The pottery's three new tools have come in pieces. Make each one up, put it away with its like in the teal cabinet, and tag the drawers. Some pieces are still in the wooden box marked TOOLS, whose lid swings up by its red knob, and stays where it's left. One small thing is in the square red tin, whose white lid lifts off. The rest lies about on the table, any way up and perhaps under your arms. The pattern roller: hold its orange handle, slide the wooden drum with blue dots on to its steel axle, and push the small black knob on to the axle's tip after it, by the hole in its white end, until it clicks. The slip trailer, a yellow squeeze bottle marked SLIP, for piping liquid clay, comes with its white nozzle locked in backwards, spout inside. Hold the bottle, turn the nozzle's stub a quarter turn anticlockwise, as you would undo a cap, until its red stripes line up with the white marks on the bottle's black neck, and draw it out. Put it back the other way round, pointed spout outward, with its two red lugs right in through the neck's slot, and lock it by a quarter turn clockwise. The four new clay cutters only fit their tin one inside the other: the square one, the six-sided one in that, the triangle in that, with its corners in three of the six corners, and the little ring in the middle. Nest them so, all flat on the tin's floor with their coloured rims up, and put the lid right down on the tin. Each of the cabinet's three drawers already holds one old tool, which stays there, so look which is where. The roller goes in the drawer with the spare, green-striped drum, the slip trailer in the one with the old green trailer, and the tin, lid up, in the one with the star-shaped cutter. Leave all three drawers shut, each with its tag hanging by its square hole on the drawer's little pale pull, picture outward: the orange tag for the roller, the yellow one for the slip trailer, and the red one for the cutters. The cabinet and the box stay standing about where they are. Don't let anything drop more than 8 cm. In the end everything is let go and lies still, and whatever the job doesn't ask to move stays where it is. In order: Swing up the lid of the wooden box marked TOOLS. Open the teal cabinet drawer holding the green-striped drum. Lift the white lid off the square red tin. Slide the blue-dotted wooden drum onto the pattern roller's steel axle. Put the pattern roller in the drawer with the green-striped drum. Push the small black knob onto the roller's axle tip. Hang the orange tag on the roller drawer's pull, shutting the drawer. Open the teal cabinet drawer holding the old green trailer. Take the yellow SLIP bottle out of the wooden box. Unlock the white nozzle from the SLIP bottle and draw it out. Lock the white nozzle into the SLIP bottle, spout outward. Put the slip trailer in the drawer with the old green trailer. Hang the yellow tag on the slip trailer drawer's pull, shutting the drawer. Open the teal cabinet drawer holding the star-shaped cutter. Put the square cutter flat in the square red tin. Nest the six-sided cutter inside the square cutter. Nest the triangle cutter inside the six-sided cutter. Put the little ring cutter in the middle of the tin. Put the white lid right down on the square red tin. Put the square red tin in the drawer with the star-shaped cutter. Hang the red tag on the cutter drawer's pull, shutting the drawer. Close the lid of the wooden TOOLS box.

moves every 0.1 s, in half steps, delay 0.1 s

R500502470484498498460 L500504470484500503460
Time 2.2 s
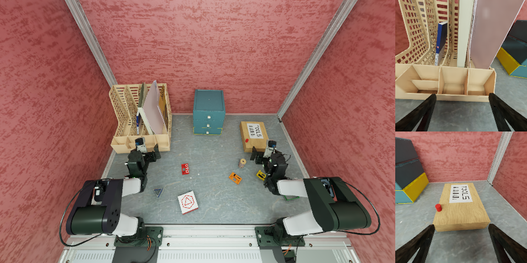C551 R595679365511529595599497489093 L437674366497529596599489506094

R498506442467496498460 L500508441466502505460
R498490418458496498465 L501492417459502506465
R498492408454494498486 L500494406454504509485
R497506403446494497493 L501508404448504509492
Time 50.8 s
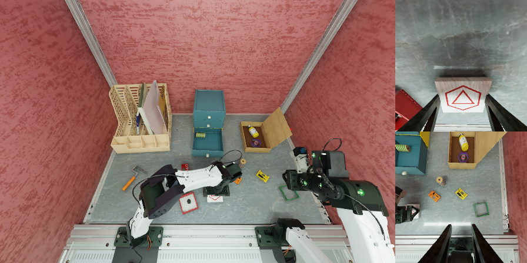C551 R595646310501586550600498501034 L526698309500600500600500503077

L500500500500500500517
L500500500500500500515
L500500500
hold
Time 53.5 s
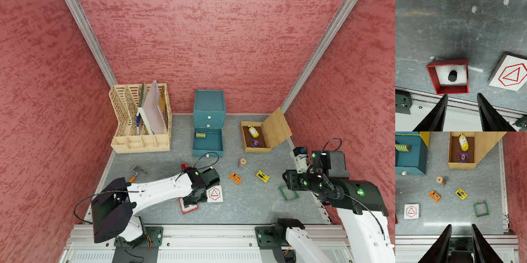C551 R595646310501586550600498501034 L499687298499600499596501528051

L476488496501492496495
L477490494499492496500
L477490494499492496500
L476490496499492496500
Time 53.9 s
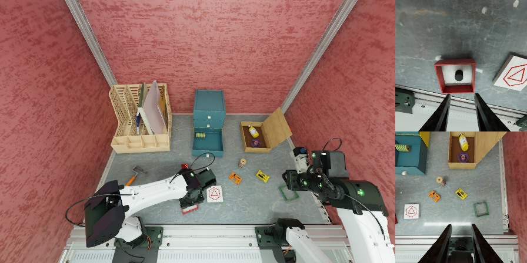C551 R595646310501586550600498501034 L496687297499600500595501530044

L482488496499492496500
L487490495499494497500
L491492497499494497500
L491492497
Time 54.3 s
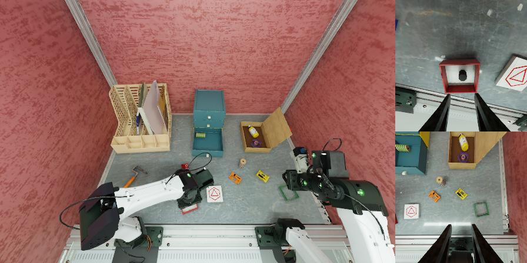C551 R595646310501586550600498501034 L494686296500600500595500532044

L492492497
L492492497
L492492497
L493496495
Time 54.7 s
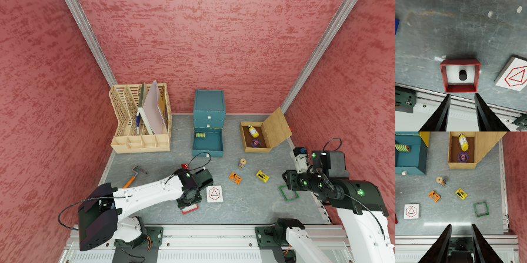C551 R595646310501586550600498501034 L494685297501600501594499533044

L495498496
hold
hold
hold
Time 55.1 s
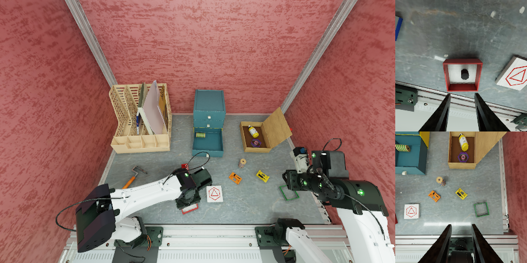C551 R595646310501586550600498501034 L493685296501600500594499534044

hold
R485512524494504504520 L482500502496514494493
R472526547488508509520 L462500505491528490493
R471528549488510509511 L464500506491530488500
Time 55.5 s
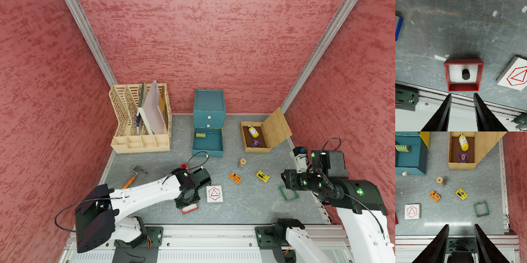C551 R594647311500587549600499501048 L491685296502600498594499533039

R469536555485510507500 L459498508495536485500
R466536553483508506500 L450500509496540482500
R458538557481504506500 L436500513495540479500
R455540558479504505500 L432498518501542475500
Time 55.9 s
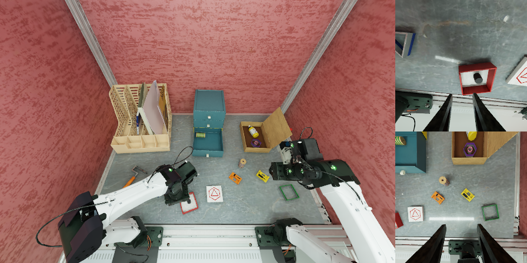C551 R588654319497592538600503500053 L481685298508599494597493524037

R455536560478504503500 L433498520505546474500
R453530559480502501500 L432500518508548473500
R452528561478502501500 L436500519513550475500
R451534559477502498500 L437500520518550475500
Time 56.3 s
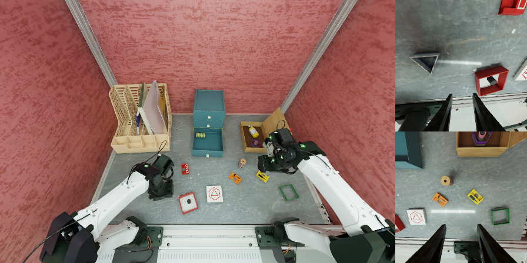C551 R581663327497597522600503500053 L467685303519598495597482513037

R455534554475502497500 L444500520520548475500
R455536552478502496500 L447498521525546479500
R455536552478502496500 L449498522528546481500
R456540550479500494500 L451496524532544482500
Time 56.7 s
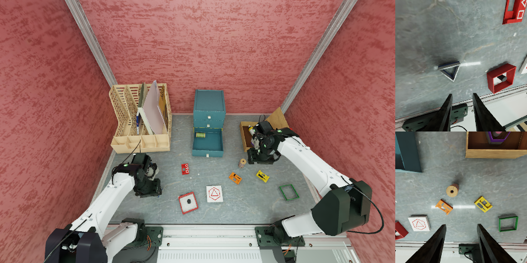C551 R574670338499599510600501500053 L455685306528596500596472500037

R465548532481500495500 L443496528538544484500
R478556513482500496500 L439496533541544487500
R487544502489500496500 L454498528536540490500
R492526499492500497500 L452500532541542494500
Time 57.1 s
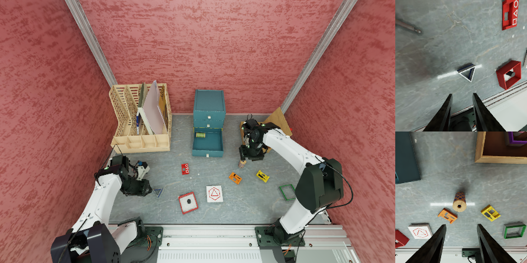C551 R569677344501600503600499501053 L444685308533594509594468488037

R494516493494500498500 L444496537546540498500
R497512490492500497500 L452496538541534498500
R498510489492502497500 L446494542545534504500
R498510487492502497500 L438490548552534508500
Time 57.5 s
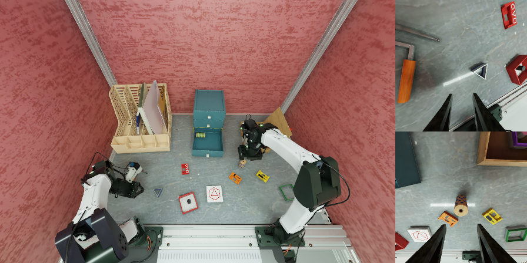C551 R568679345501600503600499501053 L434686310537591519591469471037

R498510487492502497500 L446488544546526508500
R498510487492500497500 L440486548546526513500
R500508489492500497500 L436484551550526516500
R501506492 L442484549542520513500
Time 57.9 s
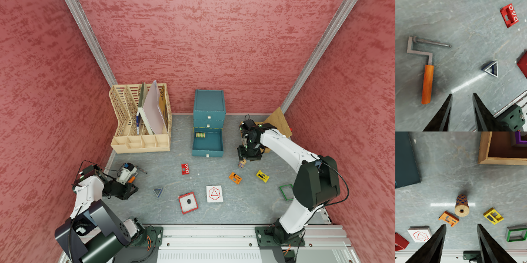C551 R568680345501600502600499501053 L426687312536588530589477460037

R503502492 L443486545539516516500
R502498494 L448486543534514517500
R501498496 L446488538532510516500
L455488537529508513500
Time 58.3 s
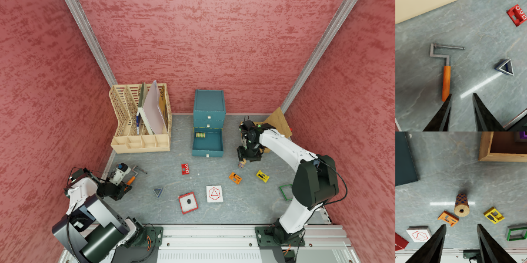C551 R568681344502600500600498501053 L418687315532586540588488454037

L468496535524508511500
L479500535521508508500
L485506531517508506500
L490510528516506504500
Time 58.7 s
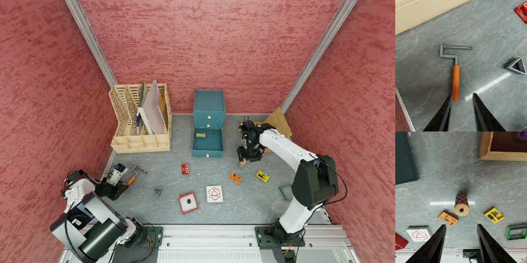C551 R568681344502600500600498501053 L414688316529585544588495453037

L494514523515506501500
L494514521515504501500
L494512521513504500500
L494506521512504502500
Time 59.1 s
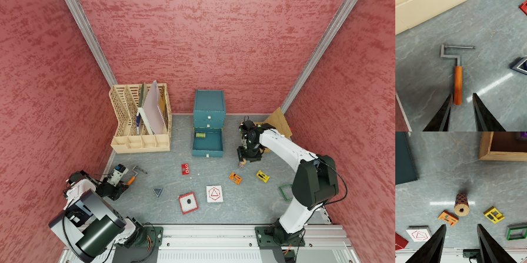C551 R568681344502600500600498501053 L413690317528584546588496453037

L494500521512504502500
L498498518511504500500
L500498517511504500500
L501498515509504499500
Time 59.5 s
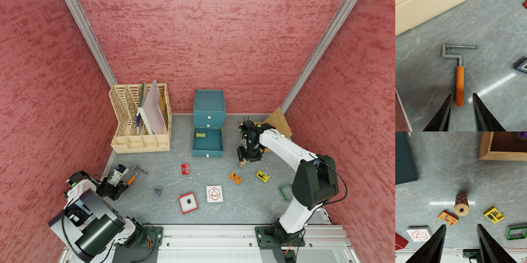C551 R568681344502600500600498501053 L412691318527584547588498452037

L501498515509504499500
L502498513509504499500
L500498511507504498500
L502498507
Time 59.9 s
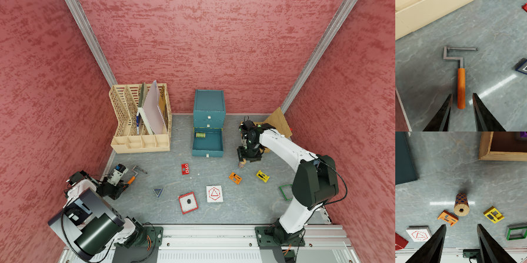C551 R568681344502600500600498501053 L412691319528583549588499452037

hold
hold
hold
hold
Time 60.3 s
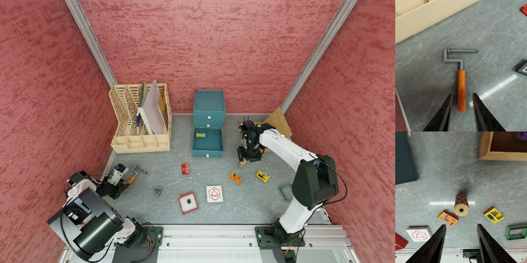C551 R568681344502600500600498501053 L412691320529582550587499451037

R498514510502500501500 L503512520499500502500
R498526518504500501500 L505522538501498503500
R499530521 L506526541
R499536521 L506530530
R499540519 L504528523499494502500
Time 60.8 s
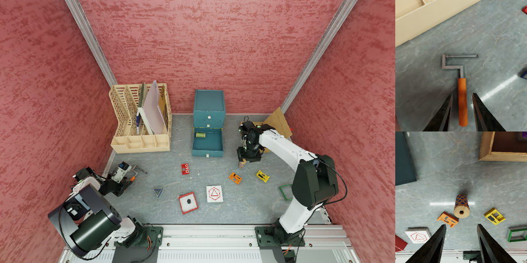C551 R568682344502600501600498501053 L414694324530581550586500449037

R503544516 L506528517
R503540514 L503526514495496502500
R503530514 L498518510495496502500
R502528511498502499500 L492510505497494503500
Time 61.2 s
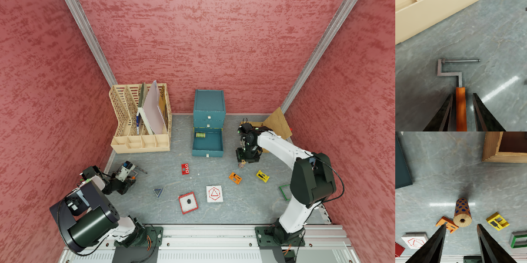C551 R567687345502600501600498501053 L417697327531580550586499448037

R502530511 L489506500496494505500
R505534510 L490506498496494505500
R505536508 L492506497494496504500
R505534508 L492506497494496504500
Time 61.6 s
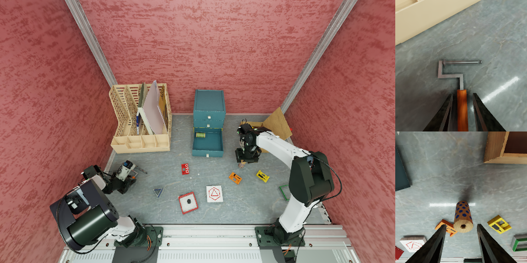C551 R567689346502600501600498501053 L417697328531580551586499449037

R504528508 L495506496497496503500
R503522510 L494504498
R504518508 L496502499
R504518506
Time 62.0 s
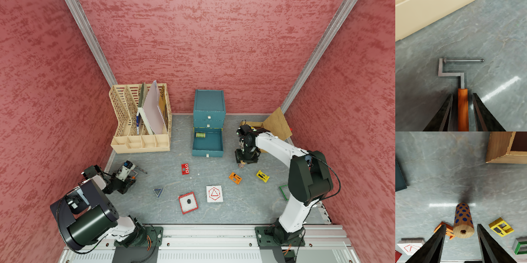C551 R567691346502600501600498501053 L416698328529582550587499450037

R504518506
R505518504
R505514504
R503508503
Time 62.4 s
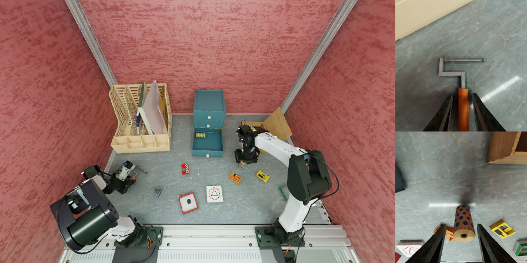C551 R567692346502600500600498501053 L416698328529582550587499451037

R503502503
hold
hold
hold
